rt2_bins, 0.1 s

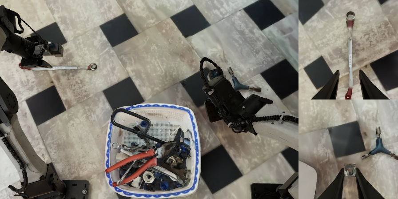R 276 -155 68, 45 9 -89, 28 -96 5, 27. L 439 420 76, 12 -34 -93, -99 1 -13, 44. Camera -10 3 884, 35 7 -94, 2 -100 -6

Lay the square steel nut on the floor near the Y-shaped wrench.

0 119 121 126 129 128 131 255 128 128 128 128 128 128 133
